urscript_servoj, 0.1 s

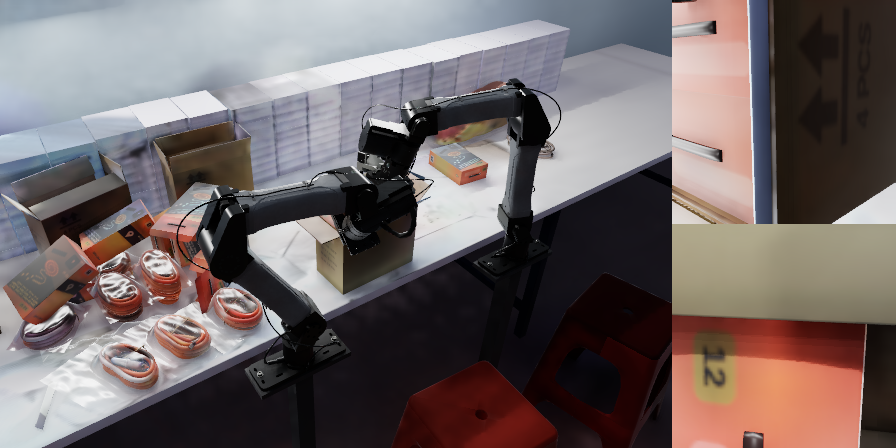R joints 64 94 86 -64 6 61, 174 0 174, 23 23 -95, 7 -97 -22, 85. L joints -97 57 55 -73 -45 4, 96 132 198, 68 -26 -69, -72 -2 -70, 1. Camera -685 662 884, 69 -44 -58, -54 -84 0
servoj([1.1199, 1.6441, 1.5081, -1.1248, 0.1101, 1.0661]) # right
rq_move(19) # right
servoj([-1.6908, 1.0021, 0.9567, -1.2678, -0.7798, 0.0740]) # left
rq_move(251) # left

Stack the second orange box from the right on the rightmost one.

servoj([1.1099, 1.6583, 1.4433, -1.1236, 0.1062, 1.0761]) # right
rq_move(17) # right
servoj([-1.6899, 1.0152, 0.9612, -1.2568, -0.7412, 0.0861]) # left
rq_move(255) # left
